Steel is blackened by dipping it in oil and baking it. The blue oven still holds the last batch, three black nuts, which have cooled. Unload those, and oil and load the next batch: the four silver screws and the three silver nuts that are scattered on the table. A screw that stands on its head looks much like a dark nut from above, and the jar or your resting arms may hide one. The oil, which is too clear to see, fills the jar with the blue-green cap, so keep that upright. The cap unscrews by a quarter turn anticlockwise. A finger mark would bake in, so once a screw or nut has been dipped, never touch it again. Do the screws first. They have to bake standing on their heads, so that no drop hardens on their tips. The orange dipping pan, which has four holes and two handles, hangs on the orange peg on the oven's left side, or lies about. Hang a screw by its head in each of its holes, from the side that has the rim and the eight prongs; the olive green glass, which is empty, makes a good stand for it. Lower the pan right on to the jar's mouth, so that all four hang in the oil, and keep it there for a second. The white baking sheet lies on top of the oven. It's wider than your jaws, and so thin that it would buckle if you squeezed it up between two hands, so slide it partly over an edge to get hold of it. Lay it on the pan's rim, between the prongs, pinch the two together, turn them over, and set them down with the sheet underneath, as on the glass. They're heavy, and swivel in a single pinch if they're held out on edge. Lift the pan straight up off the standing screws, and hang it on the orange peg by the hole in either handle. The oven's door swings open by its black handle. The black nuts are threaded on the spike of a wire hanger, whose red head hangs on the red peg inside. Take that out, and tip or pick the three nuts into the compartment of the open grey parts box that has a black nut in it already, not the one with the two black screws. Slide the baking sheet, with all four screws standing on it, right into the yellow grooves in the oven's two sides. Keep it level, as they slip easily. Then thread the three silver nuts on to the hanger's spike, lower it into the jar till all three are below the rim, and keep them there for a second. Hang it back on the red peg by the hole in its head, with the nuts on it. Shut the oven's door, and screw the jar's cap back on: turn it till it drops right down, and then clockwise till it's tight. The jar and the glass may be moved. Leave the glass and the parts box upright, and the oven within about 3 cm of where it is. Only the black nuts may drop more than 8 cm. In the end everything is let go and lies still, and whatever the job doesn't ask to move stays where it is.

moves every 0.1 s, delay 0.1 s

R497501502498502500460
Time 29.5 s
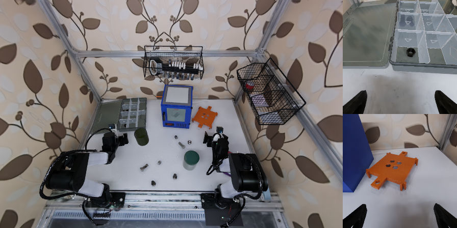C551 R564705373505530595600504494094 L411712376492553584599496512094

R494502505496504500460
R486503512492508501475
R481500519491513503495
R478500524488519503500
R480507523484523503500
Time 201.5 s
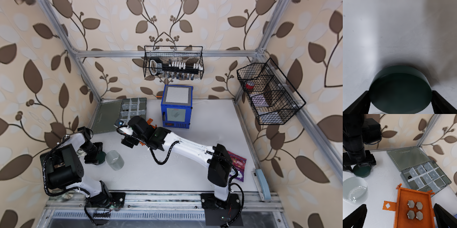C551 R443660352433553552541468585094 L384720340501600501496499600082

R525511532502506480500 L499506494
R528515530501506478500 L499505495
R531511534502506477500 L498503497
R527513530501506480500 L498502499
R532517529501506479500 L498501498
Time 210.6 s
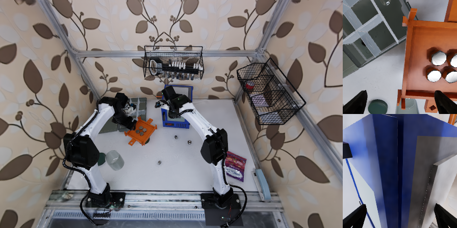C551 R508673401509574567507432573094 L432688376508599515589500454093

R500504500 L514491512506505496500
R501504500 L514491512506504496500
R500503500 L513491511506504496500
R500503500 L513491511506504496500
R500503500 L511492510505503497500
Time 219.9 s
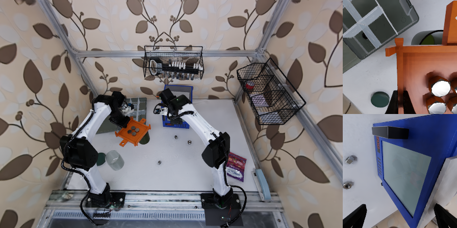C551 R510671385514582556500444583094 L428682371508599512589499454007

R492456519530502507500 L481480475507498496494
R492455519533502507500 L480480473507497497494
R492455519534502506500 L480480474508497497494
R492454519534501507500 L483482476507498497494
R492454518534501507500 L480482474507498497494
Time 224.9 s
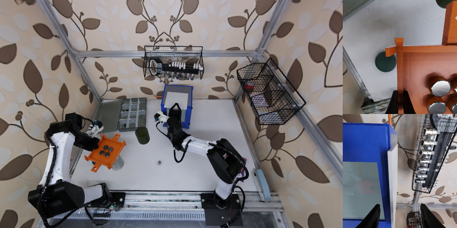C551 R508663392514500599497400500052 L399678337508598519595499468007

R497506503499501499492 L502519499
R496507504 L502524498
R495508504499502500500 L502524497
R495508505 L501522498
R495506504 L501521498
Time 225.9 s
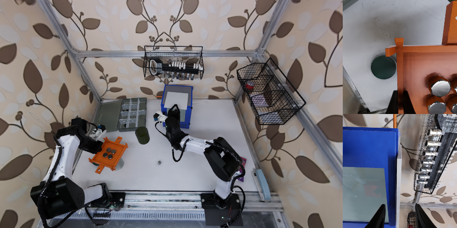C551 R507665393516501599497400502041 L399689338508598519595498468007

R498502501 L502514495
L501514495
L502514495
L502512495
L502508495
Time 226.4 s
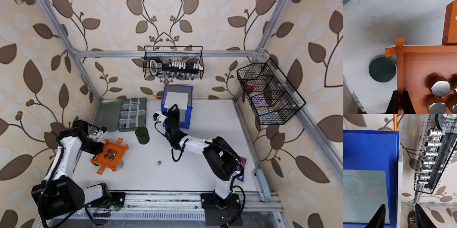C551 R506665393517500599497400501041 L399694338508598518595498468007

L501505495
L501505494
L501505494
L502505493
L502504494
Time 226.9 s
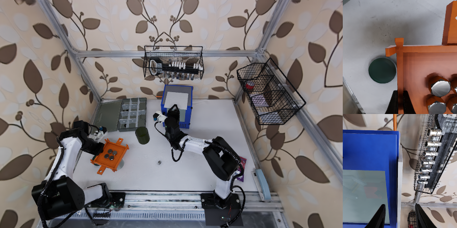C551 R506666393517500599497400501041 L399694338508598519595498468007

L501503496
L500502498
L500501498
hold
hold
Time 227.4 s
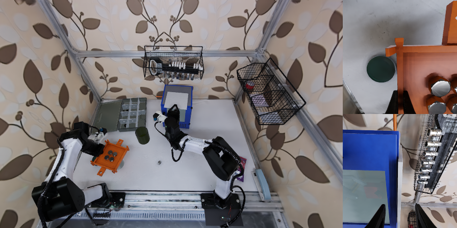C551 R506666393517500599497400501041 L399695337508598518595499468007

hold
R500501500500500500460
R500501500500500500460
R500501500500500500482
hold
hold
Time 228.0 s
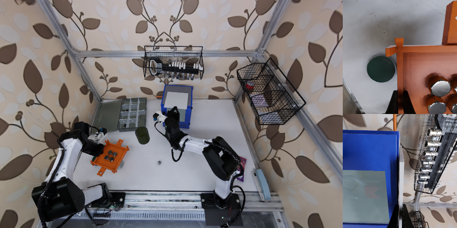C551 R506666393517500599497400501004 L400695337508598518595499468007

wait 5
L500501500500500500524
L500500500500500500524
L500501500500500500518
L499502500
L499503500
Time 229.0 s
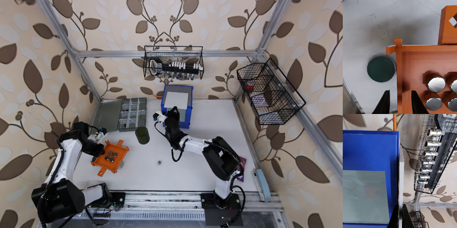C551 R506666393517500599497400501004 L400694337508598520595499468029

L499503500
L499503500
L499503500
L499499500
L499495500
L499485500
L499476501
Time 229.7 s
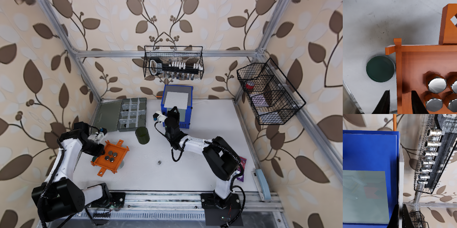C551 R506666393517500599497400501004 L400694336508598518595498468029

L498464503503500501500
L499458501505499502500
L499452500510498503500
L498448501515497504500
L497442502520496505500
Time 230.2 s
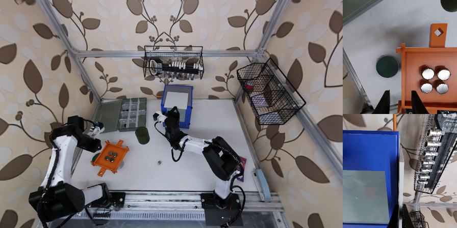C551 R506666393517500599497400501004 L399679339505596528595504469029

L496438504523495505500
L495437506525494505500
L495437508526494506500
L494436509527493506500
L493434512528493506500
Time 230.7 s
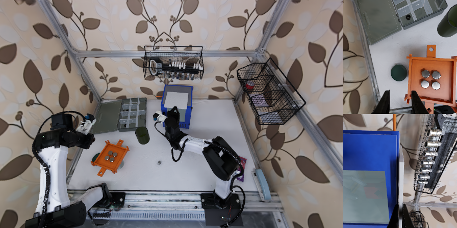C551 R506666393517500599497400501004 L399657340497584554596518477029

L491430514530493507500
L489428515531492508500
L489426515532492509500
L489423515533492509500
L489424514532492509500
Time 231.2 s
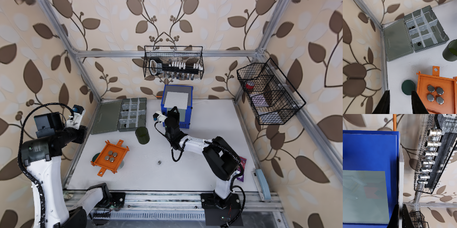C551 R506666393517500599497400501004 L398638343490566574595528488029

L489425513531492508500
L490436510527493507500
L490446508523494506500
L491460505518495505500
L493466503514496504500
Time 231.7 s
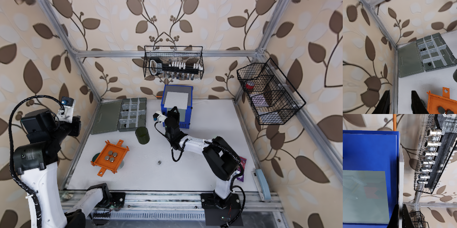C551 R506666393517500599497400501004 L396622346483545588594535500029

L495470501513496503500
L495473501511496503500
L495474501511497503500
L495475501510497503500
L496477500510497502500
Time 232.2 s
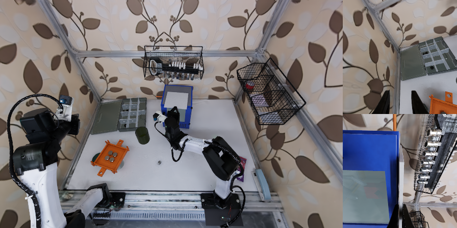C551 R506666393517500599497400501004 L396619346481541589593537503029

L497482500507498502500
L498490500504499501500
L499496501
hold
L500502501
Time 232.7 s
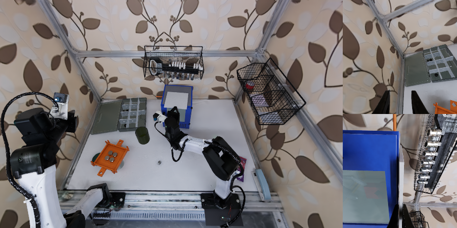C551 R506666393517500599497400501004 L395614346478534592592538508029

L501503501
L501503501
L501503501
L501503501
L501503501
L501502500
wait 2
R500497499
R500494499
R496487494500498500498
R492481489500496500498
R481476480500491499498
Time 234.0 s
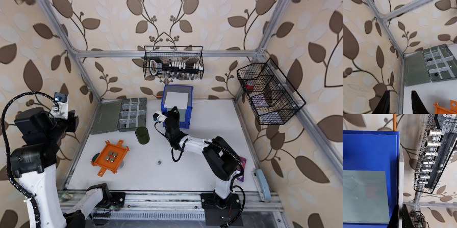C551 R505665392516501599497400501004 L395614346479535591592538507029

R473471473500486500498
R476471475501486501498
R475470475502484502498
R474469474503483504498
R470468472504481504498
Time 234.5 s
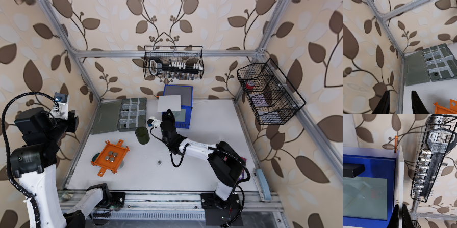C551 R496663384502504600493400504004 L395614346479535591592538507029

R467465469504480505498
R467464468504479506498
R469463469504480506498
R468464468504480506498
R468464468504480507498
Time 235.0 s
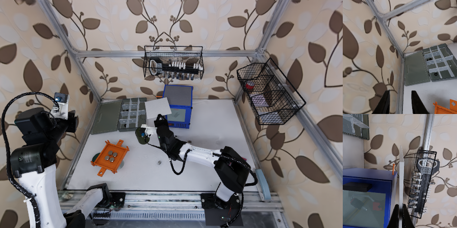C551 R481659372476506597491400504004 L395614346479535591592538507029

R468463468504480507498
R468465468504479508498
R467466467504479508498
R468466468504480509498
R468472468504480509498
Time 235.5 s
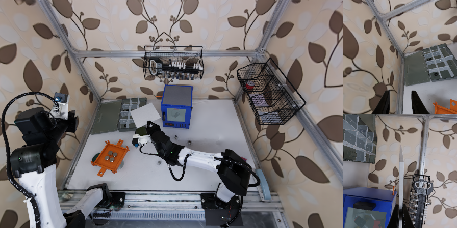C551 R469660362455509589489401504004 L395614346479535591592538507029

R469478468504480510498
R469484469504480510498
R477483477504485510498
R474487478503485510498
R472489477503484510498
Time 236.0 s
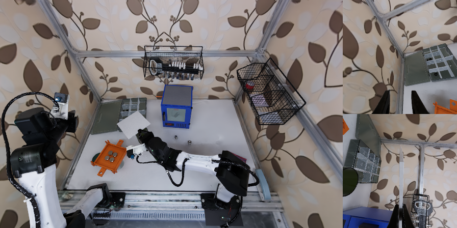C551 R457663351436510576488401503004 L395614346479535591592538507029

R468493472503482511498
R474490476503485511498
R473488476503484511498
R472485476503484512498
R468487472503482513498
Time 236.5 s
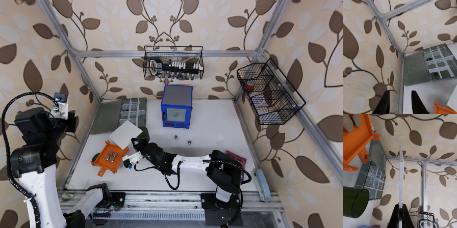C551 R448671343425512564487401503004 L395614346479535591592538507029

R473485476503485512498
R473485475503484512498
R472483475503484513498
R469485473503482513498
R475480479503486513498
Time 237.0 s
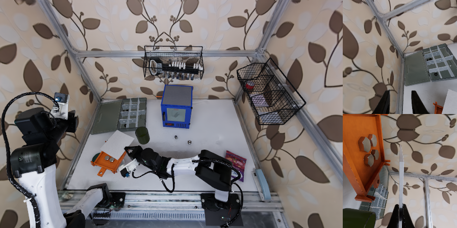C551 R437681333413514548486401503004 L395614346479535591592538507029

R478478483503488514498
R480472487504490515498
R481473488504491516498
R482472490503492515498
R486470493504494515498
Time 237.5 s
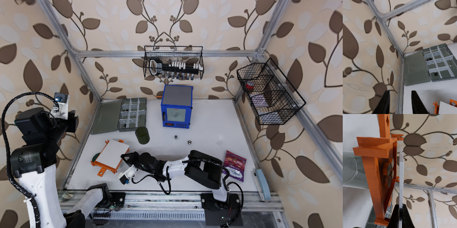C551 R432690328409515538485401503004 L395614346479535591592538507029

R489468497504496515498
R491467498504497515498
R492470499503497513498
R492473499503498512498
R493476499503498512498
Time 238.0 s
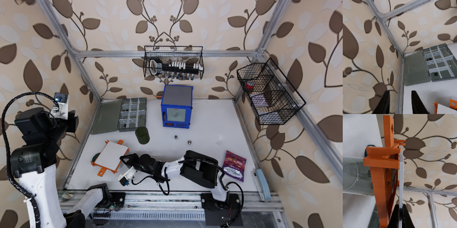C551 R431691327408512536488401502004 L395614346479535591592538507029

R493478499503498511498
R494479499503498510498
R495478498502498509498
R495476498502498509498
R495475498502498509498
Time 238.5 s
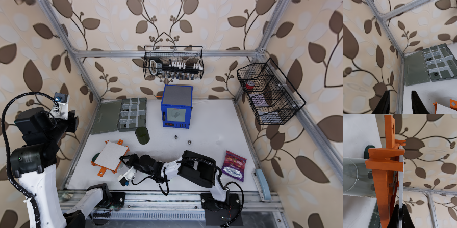C551 R430692327407510536490401501004 L395614346479535591592538507029

R495475498502498509498
R495475498502498509498
R495476498502498509498
R496478499502498508498
R497482500502499506498
R498487501501500504498
